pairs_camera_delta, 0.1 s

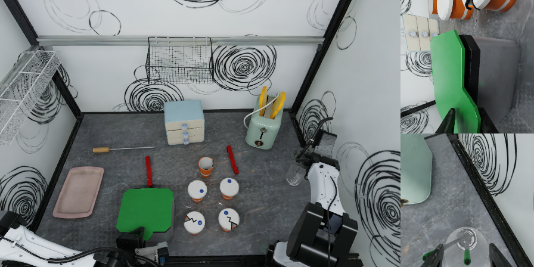R 405 95 879, 26 3 96, 91 33 -26, 50. L -185 315 723, 18 -25 95, 3 97 25, 27. Camera 895, 1 -63 -77

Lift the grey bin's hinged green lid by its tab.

R: position x=-11 y=-2 z=-26 rotation rx=-0.8 ry=-1.0 rz=-0.3 grip=+39 | L: position x=+2 y=-29 z=-25 rotation rx=-5.5 ry=+4.2 rz=+1.5 grip=-1
